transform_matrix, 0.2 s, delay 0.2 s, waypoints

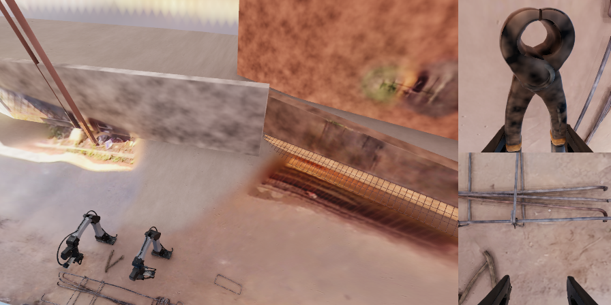R 299 -308 228, 40 0 -92, 1 -100 0, 55. L 247 286 142, 11 0 -99, 99 12 11, 54. Camera 646 1150 2292, -68 -16 -71, -22 98 0
right matrix: 0.915 0.006 0.402 0.299 0.005 -1.000 0.002 -0.308 0.402 0.001 -0.915 0.228; gripper: 0.055
left matrix: -0.123 0.986 0.111 0.247 0.992 0.124 0.000 0.286 -0.014 0.111 -0.994 0.142; gripper: 0.054

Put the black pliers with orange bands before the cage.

right matrix: 0.916 0.004 0.400 0.298 0.004 -1.000 0.002 -0.308 0.400 0.000 -0.916 0.228
left matrix: 0.331 0.938 0.104 0.220 0.944 -0.327 -0.056 0.172 -0.018 0.117 -0.993 0.098; gripper: 0.013
